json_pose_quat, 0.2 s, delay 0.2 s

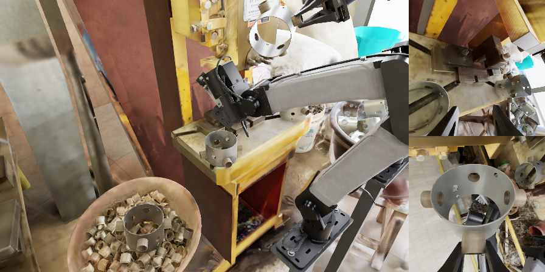R 249 5 422, 48 74 -47, -33 -34 -88, 25. L 339 146 204, 69 -57 -44, -19 -73 66, 43. Camera -134 585 568, 66 -47 -59, -61 -79 -5
{"right": {"position": [0.249, 0.005, 0.422], "rotation": [0.501, -0.809, 0.281, -0.124], "gripper": 0.025}, "left": {"position": [0.339, 0.146, 0.204], "rotation": [0.364, 0.845, 0.055, 0.387], "gripper": 0.043}}

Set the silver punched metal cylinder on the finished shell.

{"right": {"rotation": [0.502, -0.809, 0.281, -0.124], "gripper": 0.000}, "left": {"position": [0.316, 0.129, 0.279], "rotation": [0.508, 0.718, 0.039, 0.473], "gripper": 0.044}}
